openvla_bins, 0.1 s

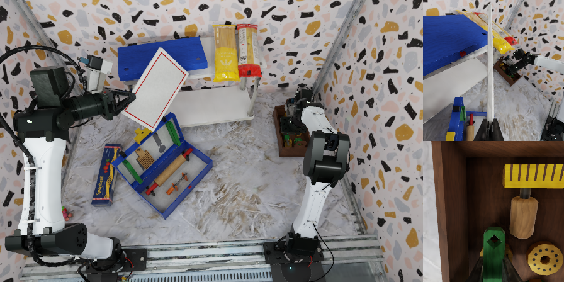R 327 -43 1097, -7 26 96, 100 3 6, 20. L -218 -120 677, 75 -31 58, 66 33 -67, 5. Camera 949, 0 -53 -85

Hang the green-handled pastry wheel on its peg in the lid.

128 122 121 129 127 128 0 128 128 128 128 128 128 0
